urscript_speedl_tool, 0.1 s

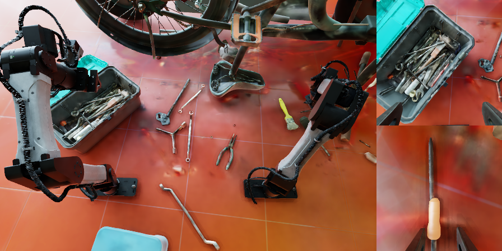R 594 843 509, 47 88 8, 24 -4 -97, 36. L -349 547 433, 2 89 46, 100 -1 -4, 94. Camera 860, -1 89 45, 100 1 0

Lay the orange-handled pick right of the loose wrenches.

speedl(in_tool([0.003, -0.003, -0.001, 0.00, 0.00, 0.00]), a=5) # right
rq_move(158) # right
speedl(in_tool([0.000, 0.000, 0.000, 0.00, 0.00, 0.00]), a=5) # left
rq_move(0) # left
